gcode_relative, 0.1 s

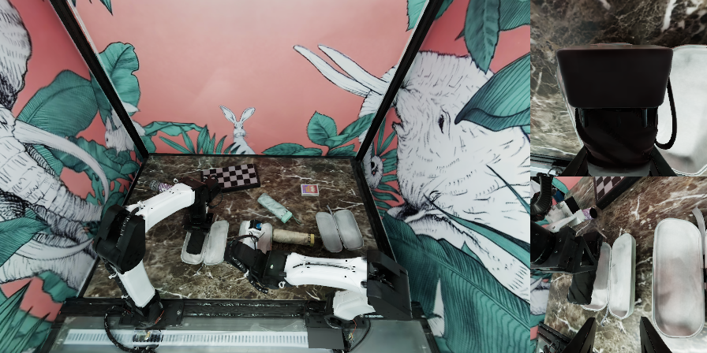R 177 33 149, 61 48 -63, 0 -80 -61, 39. L 264 186 80, -12 15 -98, -5 -99 -14, 45. Camera -119 -60 889, 63 -1 -77, 1 -100 1

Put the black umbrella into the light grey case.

T1 G91 G1 X-0.3 Y0.1 Z0.1 A0.0 B0.0 C0.0 S38.1
T2 G91 G1 X0.0 Y0.0 Z0.0 A0.3 B0.0 C0.1 S30.4
